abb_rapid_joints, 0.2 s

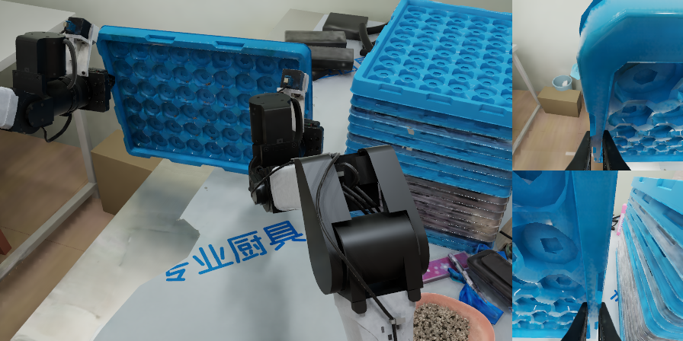R joints 35 124 84 25 33 4, 546 -38 190, 98 3 -20, 4 -100 5, 12. L joints 2 100 62 20 0 -3, 526 323 212, 95 3 -31, 4 -100 4, 12. Camera -246 -252 727, 74 28 -61, 35 -94 0
T_ROB_R: MoveAbsJ [35.2,123.6,84.5,25.0,32.7,4.4], vmax, fine, tool0;
T_ROB_R: g_MoveTo 12.1;
T_ROB_L: MoveAbsJ [1.6,99.6,61.9,19.7,0.0,-3.2], vmax, fine, tool0;
T_ROB_L: g_MoveTo 12.2;

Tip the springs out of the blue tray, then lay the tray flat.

T_ROB_R: MoveAbsJ [36.0,125.6,80.7,47.9,35.5,-2.9], vmax, fine, tool0;
T_ROB_R: g_MoveTo 0.0;
T_ROB_L: MoveAbsJ [1.2,99.2,56.5,39.1,-0.4,-1.4], vmax, fine, tool0;
T_ROB_L: g_MoveTo 0.0;
